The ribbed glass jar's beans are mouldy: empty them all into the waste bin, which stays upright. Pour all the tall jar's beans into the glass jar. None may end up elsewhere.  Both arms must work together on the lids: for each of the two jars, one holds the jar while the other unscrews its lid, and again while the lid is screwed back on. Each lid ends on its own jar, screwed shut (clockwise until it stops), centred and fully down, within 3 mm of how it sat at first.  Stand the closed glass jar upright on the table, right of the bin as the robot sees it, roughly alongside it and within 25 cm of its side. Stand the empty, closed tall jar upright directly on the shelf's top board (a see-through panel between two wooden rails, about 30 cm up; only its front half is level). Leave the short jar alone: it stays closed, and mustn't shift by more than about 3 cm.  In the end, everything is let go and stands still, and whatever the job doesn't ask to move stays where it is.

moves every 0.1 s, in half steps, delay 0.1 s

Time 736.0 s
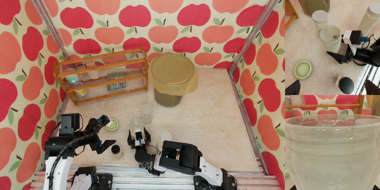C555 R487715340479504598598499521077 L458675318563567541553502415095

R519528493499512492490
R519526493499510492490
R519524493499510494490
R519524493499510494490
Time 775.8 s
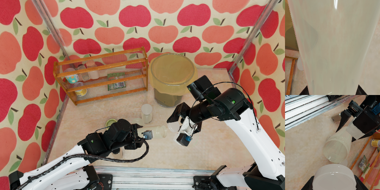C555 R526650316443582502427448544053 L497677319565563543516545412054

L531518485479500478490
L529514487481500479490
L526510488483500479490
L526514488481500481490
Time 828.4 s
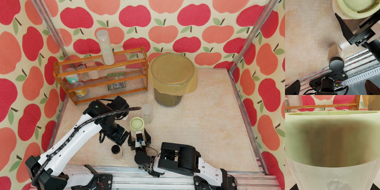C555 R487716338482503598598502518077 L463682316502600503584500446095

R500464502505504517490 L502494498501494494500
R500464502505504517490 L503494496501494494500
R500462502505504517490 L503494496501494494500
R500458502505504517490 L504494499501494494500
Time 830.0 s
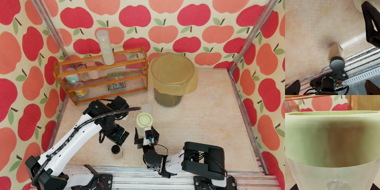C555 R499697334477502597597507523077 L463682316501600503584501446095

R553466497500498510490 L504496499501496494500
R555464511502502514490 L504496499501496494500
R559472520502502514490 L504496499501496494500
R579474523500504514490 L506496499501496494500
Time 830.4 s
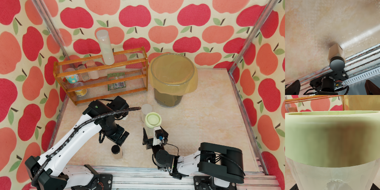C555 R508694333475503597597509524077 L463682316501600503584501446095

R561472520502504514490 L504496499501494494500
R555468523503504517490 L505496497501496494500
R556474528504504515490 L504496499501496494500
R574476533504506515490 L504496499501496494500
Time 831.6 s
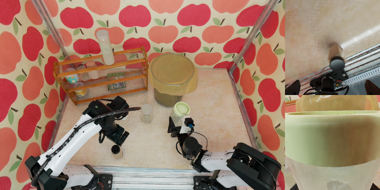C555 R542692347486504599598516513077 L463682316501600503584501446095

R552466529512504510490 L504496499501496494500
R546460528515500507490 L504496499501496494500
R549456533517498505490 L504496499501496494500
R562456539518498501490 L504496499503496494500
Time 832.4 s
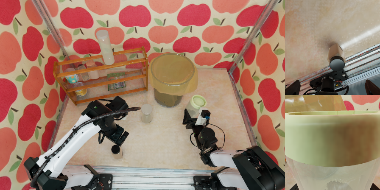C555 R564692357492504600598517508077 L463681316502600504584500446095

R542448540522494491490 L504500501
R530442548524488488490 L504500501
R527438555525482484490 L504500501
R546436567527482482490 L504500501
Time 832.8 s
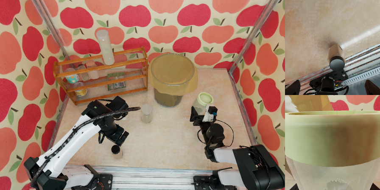C555 R574694363490507599599513509077 L463681316502600503584500446095

R536432553529486485490
R527438555527480482490
R526442561528476480490
R540446574528474478490
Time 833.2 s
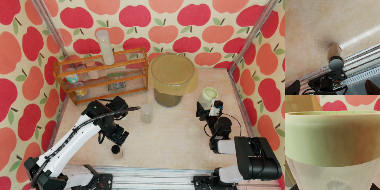C555 R582693370485506599598510515077 L463681316503600503585499447095

R535446559528480480490
R525452559528476480490
R522458564528472478490
R529466580526468478490
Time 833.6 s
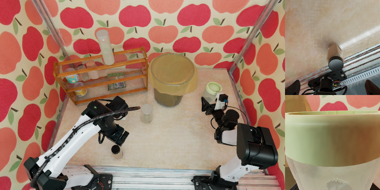C555 R589693380475505597597506524077 L463681316503600503585499447095

R528468560524478480490
R523474559523478482490
R513488565521474483490
R519502582519470483490
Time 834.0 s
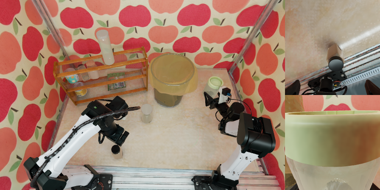C555 R594693390465502594594501535077 L463681316503600503585499447095

R521520579519472485490
R521532568516476487490
R509524544516482489490
R502524523516488489490
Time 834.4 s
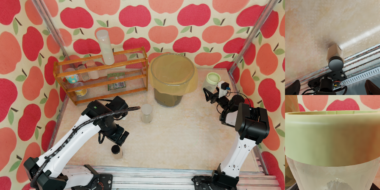C555 R597702401454502589589500546077 L463681316503600503585499447095

R502518512518494489490
R506514513520498487490
R510516514520500489490
R508522512518502491490
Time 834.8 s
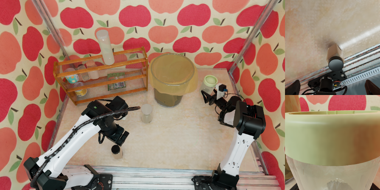C555 R596708401451502587587501549077 L463681316503600503585499447095

R508522512516502490490
R511512510513502492490
R511508510512502492490
R510502512512502492490
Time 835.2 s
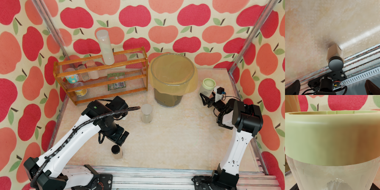C555 R596714401451504587587502549077 L463681316503600503585499447095

R510502512512502492490
R509508510509502493490
R509510510507502495490
R509510510507502495490
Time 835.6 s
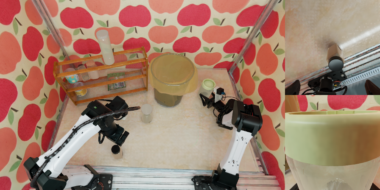C555 R596716401451504587587503549077 L463681316503600503585499447095

R509510508505502495490
R509514508503502496490
R509518508
R509518508
R509518508
R509518508
R509518508
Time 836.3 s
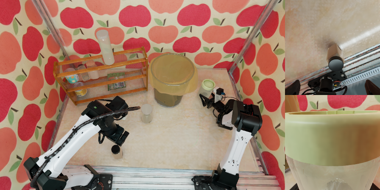C555 R596716401450504587587503550077 L463681316503600503585499447095

R508516503
R506516501
R504516499
R504516499494502501490
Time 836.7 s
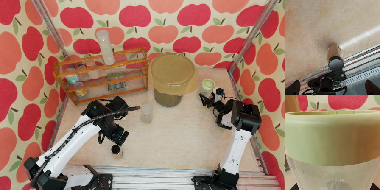C555 R596717402450503587587500550077 L463681316503600503585499447095

R504516499494502501490
R504516499494502501490
R506516499494502501490
R506516499494502501490
R504516499494502501490
R504516499494502501490
R504516499494502501490
R504516499493502503490
R504516499493502503490
R504516499493502503490
R504516499493502503490
R504514499494502501490
R504514499494502501490
R504514499493502503490
R504514499494502501490
R504514499494502501490
R504514499494502501490
R504514499494502501519
R504514499493502503519
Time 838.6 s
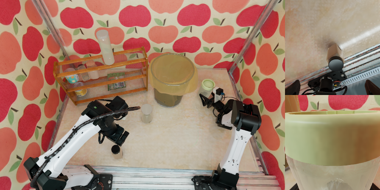C555 R596717402450503587587500550080 L463681316503600503585499447095

R504514499494502501515
R500508500
R496504499
R494502499
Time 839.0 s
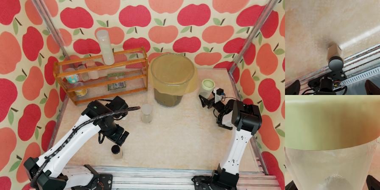C555 R597718402451505587587502549094 L463681316503600503585499447095

R499488494504500499500
R502476490509500497500
R513474472506500499500
R518472454506498499500
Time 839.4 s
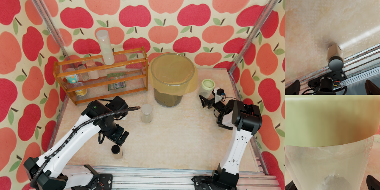C555 R599719401452505588588502548094 L463681316503600503585499447095

R524464439507498497500
R523446437511496496500
R507436457515494492500
R502424462517492493500
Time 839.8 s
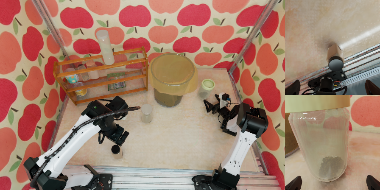C555 R605720391455507589589505545094 L463681316503600503585499447095

R501422460515490492500
R499416457511490494500
R503412460511492494500
R497426471507492495500
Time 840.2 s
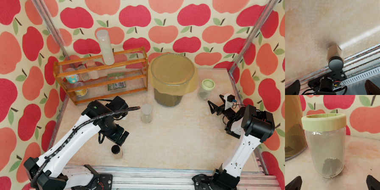C555 R608713387454505589589503546094 L463681316503600503585499447095

R488448478504492499500
R484470485500492500500
R484482487500494500500
R486480489
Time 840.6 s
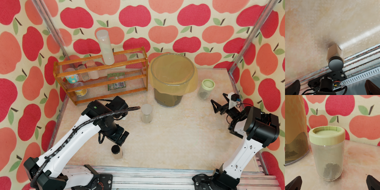C555 R608707385453505588588502547094 L463681316503600503585499447095

R485476491504496499500
R487474492505496497500
R487472492507496497500
R487472492507496497500
R487472492507496497500
R487470494507496497500
R489470494507496497500
R489470494507496497500
R489470494507496497500
R487470494507496497500
R489470494507496497500
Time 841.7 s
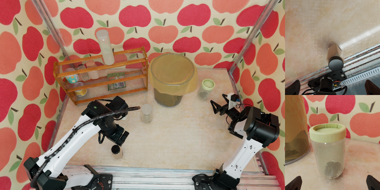C555 R608708384453505588588502547094 L463681316503600503585499447095

R489474494507496497500
R489480494
R491482494
R491482494
R491482494
R490482496
R490482496
R492482497
R492482497
R492484497
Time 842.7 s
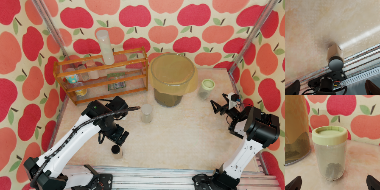C555 R608706384452505588588502548094 L463681316503600503585499447095

R492484497
R492484497
R492484497
R492484497
R492484499
R492484499
R494484499
R494490499
R494490499
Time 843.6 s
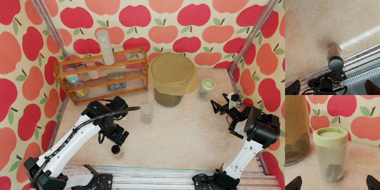C555 R607705384452504588588500548094 L463681316503600503585499447095

R494490499
R494490499
R494490499
R494492499
R496492499
R498496500
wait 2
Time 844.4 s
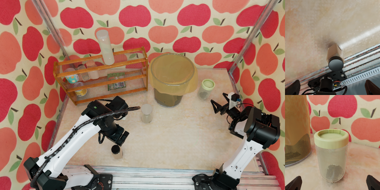C555 R607705383452504588588500548094 L463681316503600503585499447095

hold
hold
hold
hold
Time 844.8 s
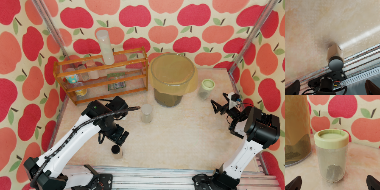C555 R607704383452503587588499548094 L463681316503600503585499447095

hold
hold
hold
hold
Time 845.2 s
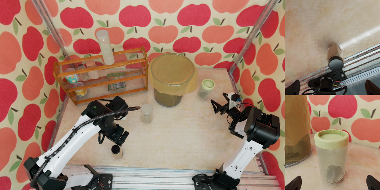C555 R607704383452503587588500548094 L463681316503600503585499447095

hold
hold
hold
hold
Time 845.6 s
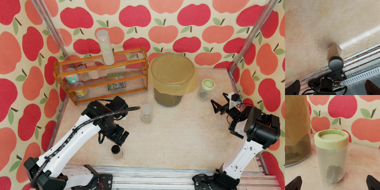C555 R607704383452503587588500548094 L463681316503600503585499447095

done
